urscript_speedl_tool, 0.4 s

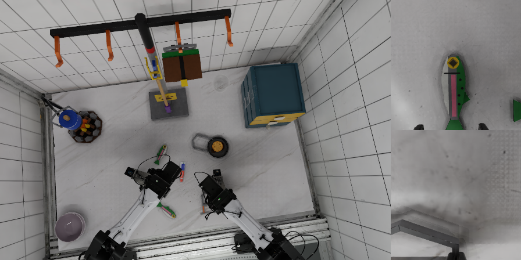R 104 1141 -73, 1 100 -2, 99 -1 12, 4. L -195 1101 6, -42 89 19, 43 1 90, 42. Camera 1164, 0 98 19, 100 0 0

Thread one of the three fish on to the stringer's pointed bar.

speedl(in_tool([0.050, -0.004, -0.160, 0.33, 0.79, 0.30]), a=5) # right
rq_move(255) # right
speedl(in_tool([0.007, 0.003, 0.097, 0.03, 0.01, -0.03]), a=5) # left
rq_move(139) # left
